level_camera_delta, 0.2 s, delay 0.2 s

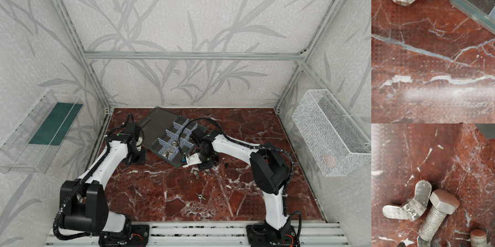R 72 841 410, -17 99 -1, -21 -3 98, 41. L -221 770 398, 2 98 19, 100 -3 0, 40. Camera 886, 0 77 63, 100 0 0

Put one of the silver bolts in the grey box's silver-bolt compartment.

R505534498496501497501 L500500500500500500501
